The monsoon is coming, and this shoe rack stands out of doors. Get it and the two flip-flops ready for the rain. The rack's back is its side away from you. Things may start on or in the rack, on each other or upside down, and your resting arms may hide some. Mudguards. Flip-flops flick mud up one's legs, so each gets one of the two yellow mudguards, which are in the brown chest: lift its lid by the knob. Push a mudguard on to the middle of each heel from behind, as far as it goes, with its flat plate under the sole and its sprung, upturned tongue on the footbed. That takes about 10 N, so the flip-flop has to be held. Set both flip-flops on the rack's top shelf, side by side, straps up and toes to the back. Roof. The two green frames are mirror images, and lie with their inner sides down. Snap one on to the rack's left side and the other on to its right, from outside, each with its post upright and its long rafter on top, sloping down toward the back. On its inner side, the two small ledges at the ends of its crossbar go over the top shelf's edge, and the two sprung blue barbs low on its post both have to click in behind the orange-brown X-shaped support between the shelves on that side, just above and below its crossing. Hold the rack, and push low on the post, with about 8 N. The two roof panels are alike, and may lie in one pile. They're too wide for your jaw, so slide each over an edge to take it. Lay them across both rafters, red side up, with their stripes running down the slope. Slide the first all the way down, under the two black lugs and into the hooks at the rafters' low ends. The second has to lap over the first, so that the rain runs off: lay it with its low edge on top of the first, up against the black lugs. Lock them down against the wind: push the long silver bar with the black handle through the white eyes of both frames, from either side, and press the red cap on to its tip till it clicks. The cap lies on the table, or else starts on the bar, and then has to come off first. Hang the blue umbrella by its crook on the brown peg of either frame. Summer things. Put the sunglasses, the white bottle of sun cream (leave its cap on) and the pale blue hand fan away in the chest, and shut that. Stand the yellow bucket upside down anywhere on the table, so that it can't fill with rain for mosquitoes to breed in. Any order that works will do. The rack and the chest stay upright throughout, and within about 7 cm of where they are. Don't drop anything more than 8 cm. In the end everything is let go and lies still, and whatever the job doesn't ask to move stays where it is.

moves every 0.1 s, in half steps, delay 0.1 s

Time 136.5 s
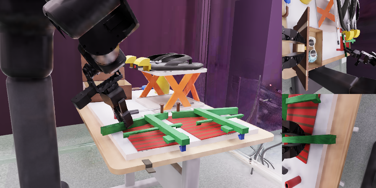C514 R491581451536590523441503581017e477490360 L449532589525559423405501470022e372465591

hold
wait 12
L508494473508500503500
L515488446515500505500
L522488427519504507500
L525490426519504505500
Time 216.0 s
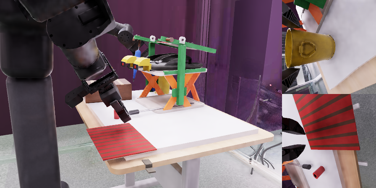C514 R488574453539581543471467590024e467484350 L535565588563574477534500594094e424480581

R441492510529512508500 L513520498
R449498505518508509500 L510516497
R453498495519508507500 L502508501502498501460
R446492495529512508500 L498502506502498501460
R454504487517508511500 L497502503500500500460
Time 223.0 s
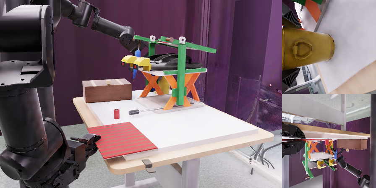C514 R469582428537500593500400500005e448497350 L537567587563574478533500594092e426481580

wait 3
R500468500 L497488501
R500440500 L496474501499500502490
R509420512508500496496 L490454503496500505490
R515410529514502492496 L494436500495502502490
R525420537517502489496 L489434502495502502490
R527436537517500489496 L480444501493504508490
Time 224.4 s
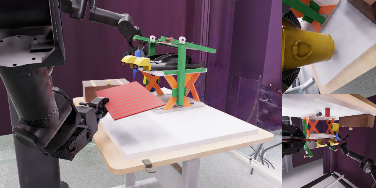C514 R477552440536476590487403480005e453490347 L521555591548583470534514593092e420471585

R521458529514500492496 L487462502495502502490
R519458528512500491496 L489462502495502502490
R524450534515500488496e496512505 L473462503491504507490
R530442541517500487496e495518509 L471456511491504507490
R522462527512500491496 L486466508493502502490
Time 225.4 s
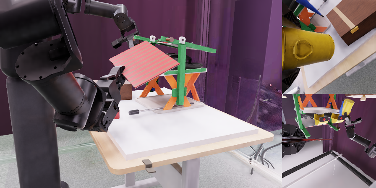C514 R488528457529450582471414457005e455496351 L502544595533584457532533589092e413464589

R527454536505500493496 L473466509489502500490
R532442540506500489496 L469466516489502500490
R522460527505500493496 L484472509492502499490
R524460528499500496496 L483472506492500499490
R529454536493502495496 L473468505488502498490
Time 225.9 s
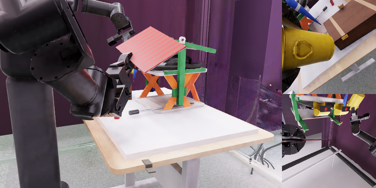C514 R494519465526447581467416456005e458497353 L492540597529581449532542585092e409462590

R537444539494504493496 L465468508485502499490
R525460526495502496496 L482474504490502498490
R522460527492502499496 L484476498491500497490
R529456536484504503496 L476472491484500496490
R534444540484502503496 L467470490481500499490
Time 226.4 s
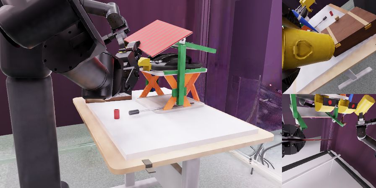C514 R502508474528456585465413466005e462493352 L482536598528575440530553579092e404462592

R533446544484500509496 L472472479481500499490
R532450548484496513496 L474476471481498499490
R526454546486494514496 L478478468481498499490
R522458544485494518496 L482480451481498499490
R514460548485494524496 L485482435478496501490
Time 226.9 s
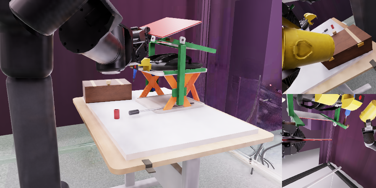C514 R510499486531475592480404481005e467488353 L473533590527564428526567570092e397462593

R507466534490494516496 L493484449484498498490
R493470542490494516496 L497486450485498499490
R486478557485496524496e508534524 L496484435481496499490
R483472547492496516496e506534524 L498486446484498498490
R477480545494498511496 L500488460488498498490
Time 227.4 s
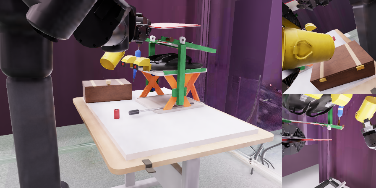C514 R508493498530492595499400492005e471492357 L469532576528553420520578559092e391463593

R471492555489500513496 L503486456490498498490
R458488563490500516496 L502486454488498498490
R472488543494500511496 L505486468491498497490
R472494543495498509496 L505488474492498497490
R476502547490500509496 L508486471493498495490
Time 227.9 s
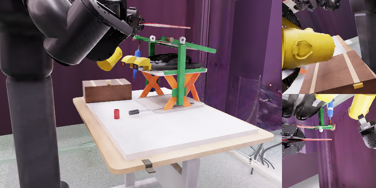C514 R502493511531505595509400502005e473504369 L467532567529547417517583553092e388464593

R472498547492500510496 L508488473495500496490
R479498539493500508496 L508488477495500496490
R481498529495500507496 L509486482495498496490
R496506516496500505496 L508486484495498496490
R504514508498498506496 L509486482
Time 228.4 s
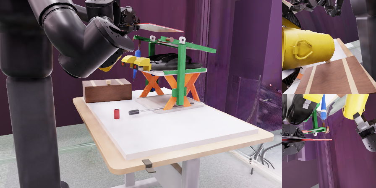C514 R498494519531513594517402508005e475511380 L466532562530543415515586549092e386464593

R509516505498500506496e496506505 L510488484497500497490
R509510503e493508506 L511486487
R505510504499500504496 L511488487495500496490
R504504501 L510486491496500494490
R502504501 L510488491
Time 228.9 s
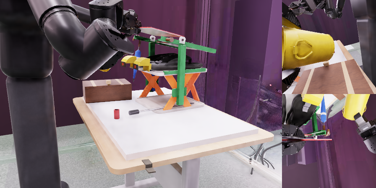C514 R499497520530516594520403510005e474512381 L466532559530541414515587547092e385465593

R504508501 L511486487497498497490
R504510501497500501496 L509486486
R502506501 L509488493
L510488497
L511488498
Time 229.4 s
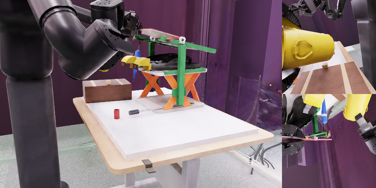C514 R500499520530517594521403511005e474512381 L466532557531540414514588546092e385465593

L511488498
L511488500
L511488500
L509490499
L509490499
L509490499
L509490499
L509490499
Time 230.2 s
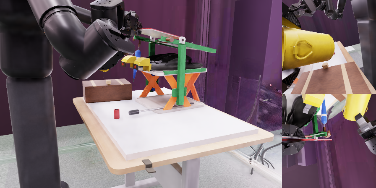C514 R500499520530517594521403511005e474512381 L466531557531540414514588546092e385465593

L506492500
L504496499
hold
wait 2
R505514504503498499496
R512526507503496497496
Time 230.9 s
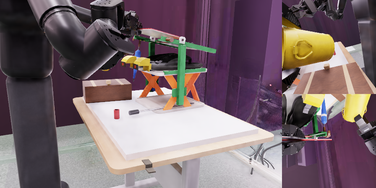C514 R500499521529515594520403509005e474512381 L467531557532540414515588546092e385465593

R518534504499498496496
R516528502499500496496
R512520502501498496496
R511514504
R514510503
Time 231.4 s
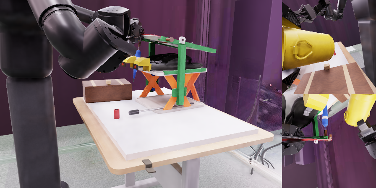C514 R503505522528514595518402509005e474512380 L467530557532540414515588546092e385465593

R513506505501502498496
R509504503
R508504503
R509504503
R511506504501500498496
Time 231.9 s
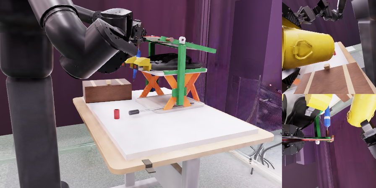C514 R505506523529513595517402509005e475512381 L467530557532540414515587546092e385465593

R508504501501500498514
R504504499500500500514
R504504499500500500512
R504504499500500500505
R503504499
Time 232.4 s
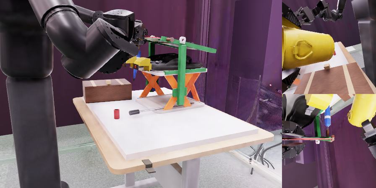C514 R506506524528512595516402508017e475511381 L467530557532540414515587546092e385465593

hold
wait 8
R482494479
R465490457
R471488440505502491539 L498500489497500501490
R487488431513502483539 L496500475495500502490
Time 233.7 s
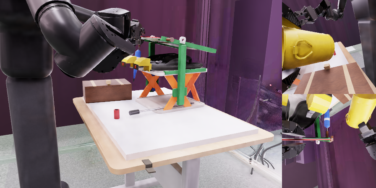C514 R502504516530509595513401506026e472508374 L467530556532539414515588545092e385465593

R495498449507502488529 L495502479495500502490
R506504455507502486540 L491504461491500507490
R513500447517502476540 L489504438488500510490
R515512452511504481533 L485504443490502509490
R501520456508504484517 L486504444488502509490
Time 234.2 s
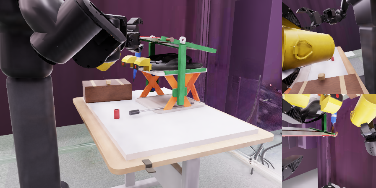C514 R504504502532493595497400494089e468500361 L466530545530534411511592539092e385466593

R493520450509504480506 L486504433486500510490
R490530445508504479500 L484508426485500512490
R481536446505504481500 L486506429487500512490
R474544448502504484500 L489508430488500510490
R468548448501502485500 L491508431486498510490
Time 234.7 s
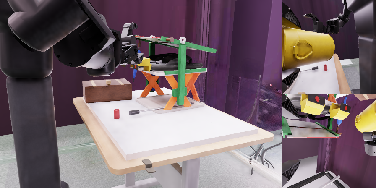C514 R500509489532479592477404486095e463494354 L465530528529525408503596527092e386468592

R479534465502502490500 L489508454491498507490
R480536467496500494500 L494508453491498507490
R472540460494500493500 L504510444489494507490
R468552454492500493500 L501514432486494508490
R476538468493498495500 L496510452489496507490
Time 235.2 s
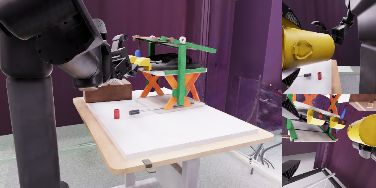C514 R493519478530478593468406488095e460490350 L466532514533518407496598518092e388472592

R478538468491498497500 L504514455492494505490
R471544462489498496500 L517518449492488505490
R466554458488498498500 L514520437487488506490e508538490
R477538470492498499500 L506516455492492505490e503532492
R477538470490498498500 L513516458492490504490
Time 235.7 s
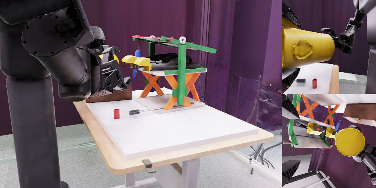C514 R487529470528485595466406496095e459485347 L469535502540512409491599509092e390478590

R471544462486498497500 L529520455491484501490
R465554457485498499500 L529524445490482503490
R477538470492498499500 L514520461494488504490
R484526479494500500500 L516518463492488504490
R487520483494500498500 L528522465493484502490
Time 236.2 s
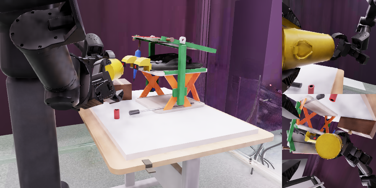C514 R481538462527493596464407503095e458482345 L478540492553507416490599502092e394486588

R485520484494498500500 L521522461495488502490
R490516488 L515518469495490502490
R492510493 L508510479495492502490
R494510493498500499500 L506510483497494503490
R494508493 L508510484497496501490
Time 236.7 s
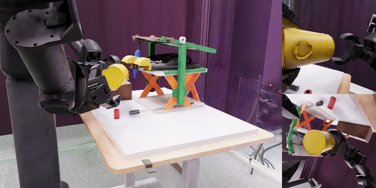C514 R479542459526496597463407506095e458481345 L483543486561505421489599497092e397492584

R493508495498500499500 L506508483497496501490
R493506495 L506508489497496501490
R495506496497500501500 L504506489498496499490
R496504499 L502504494
L500504494499498502490
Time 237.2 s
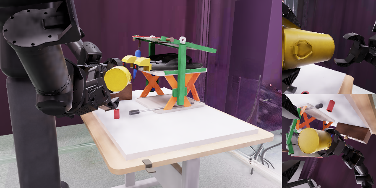C514 R478544457526498597463407507095e458481345 L485545483564504423489599496092e398495583

L503504491497498501490
L504502489498498499490
L502502494
hold
hold
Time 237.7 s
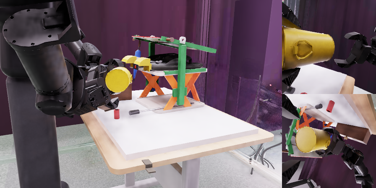C514 R478544458526498597463407508095e457481345 L487545482565503424489599495092e399496582

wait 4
R505500517
R509500533
R513496541
R515494542501498498500
R510494525
